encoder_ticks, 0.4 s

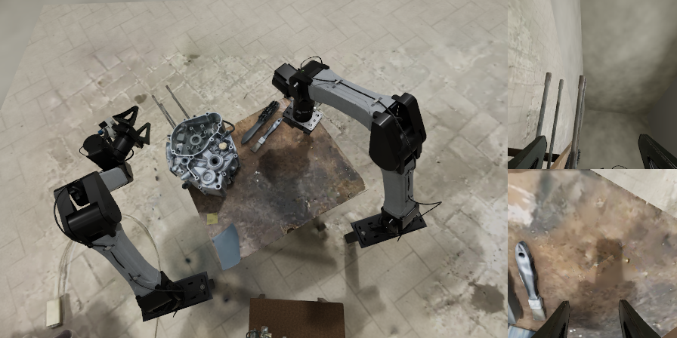R joints 24 120 101 -73 0 77, 361 -183 85, -3 -1 -100, -80 -60 4, 48. L joints 9 134 73 53 48 -87, 574 307 98, 78 -62 -10, 12 -1 99, 89. Camera 1 31 865, 34 -4 -94, -30 -95 -7
2318,3412,3197,1217,2049,2922,48,2153,3576,2883,2648,2590,1053,89

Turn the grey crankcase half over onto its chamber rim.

2249,3276,3084,1223,2045,2792,53,2138,3647,2880,2751,2640,1014,90
